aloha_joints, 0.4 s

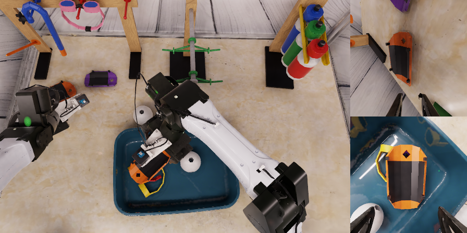R joints 41 132 121 -80 -25 -96, 291 39 104, -28 31 -91, 69 72 3, 91. L joints 4 97 54 -8 -17 69, 414 381 74, 58 32 -75, -64 -39 -66, 29. Camera 154 -4 754, 34 1 -94, 2 -100 0
[0.065, 1.690, 0.936, -0.143, -0.291, 1.197, 0.31, 0.721, 2.303, 2.106, -1.391, -0.433, -1.677, 0.97]

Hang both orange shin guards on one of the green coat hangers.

[0.065, 1.690, 0.936, -0.143, -0.291, 1.197, 0.31, 0.734, 2.293, 2.091, -1.370, -0.476, -1.684, 0.98]
